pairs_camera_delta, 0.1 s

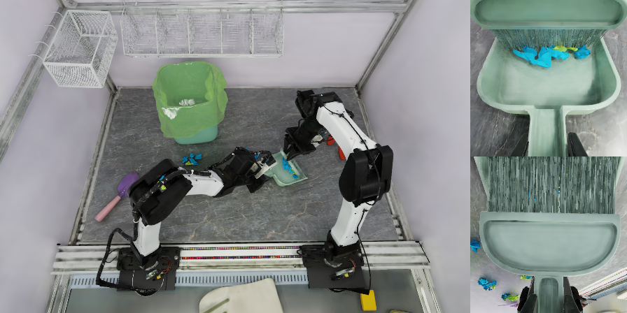R 184 -6 917, -36 60 72, 42 79 -45, 22. L 112 70 982, 70 0 72, 44 79 -43, 26. Camera 935, 1 -48 -88

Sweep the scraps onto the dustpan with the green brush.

R: position x=+2 y=-2 z=+0 rotation rx=+0.7 ry=+0.6 rz=-0.4 grip=-22 | L: position x=+1 y=-2 z=-2 rotation rx=+0.1 ry=+0.2 rz=-0.2 grip=-26
